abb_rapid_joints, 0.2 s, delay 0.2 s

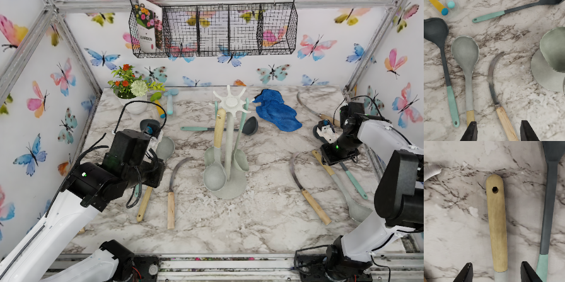R joints -11 99 68 -51 1 -26, 331 -363 73, 15 -2 -99, 27 -96 6, 43. L joints -31 54 57 -53 -7 -8, 238 194 224, 61 -21 -77, -34 -94 -2, 35. Camera -106 31 835, 56 1 -83, 0 -100 -2
T_ROB_R: MoveAbsJ [-11.0,98.9,68.2,-50.6,1.3,-25.5], vmax, fine, tool0;
T_ROB_R: g_MoveTo 43.4;
T_ROB_L: MoveAbsJ [-31.1,54.4,57.2,-53.0,-7.0,-7.7], vmax, fine, tool0;
T_ROB_L: g_MoveTo 35.1;

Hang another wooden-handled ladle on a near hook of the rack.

T_ROB_R: g_MoveTo 44.8;
T_ROB_L: MoveAbsJ [-22.1,56.7,49.9,-48.5,-2.0,-3.5], vmax, fine, tool0;
T_ROB_L: g_MoveTo 36.2;
